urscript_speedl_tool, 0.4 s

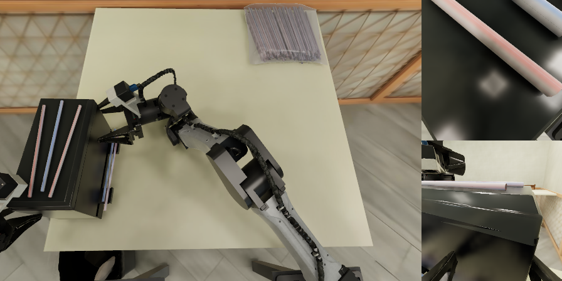R -246 539 260, -91 -13 -38, -39 3 92, 78. L -347 523 61, 37 81 45, 77 1 -64, 41. Camera 660, 2 92 38, 100 -3 0

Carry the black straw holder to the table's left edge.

speedl(in_tool([-0.045, 0.015, -0.026, -0.07, -0.02, 0.12]), a=5) # right
rq_move(44) # right
speedl(in_tool([-0.020, 0.005, 0.018, -0.02, -0.02, 0.00]), a=5) # left
rq_move(146) # left
